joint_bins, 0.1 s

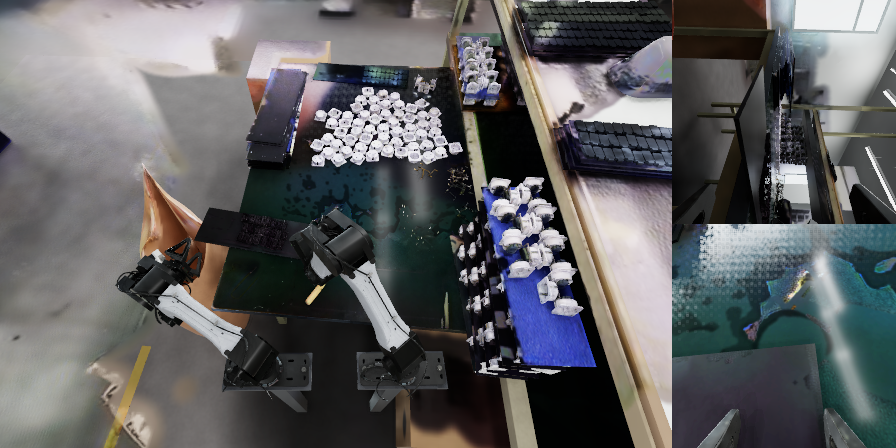R joints 38 137 53 40 32 42, 413 45 19, 80 -5 -60, -22 -95 -21, 55. L joints 58 167 76 89 78 -89, 376 446 37, 94 -35 -1, 2 1 100, 90. Camera -157 -19 1028, 53 1 -85, -1 -100 -2

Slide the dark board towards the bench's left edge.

129 129 130 126 129 129 145 128 129 128 130 127 128 242
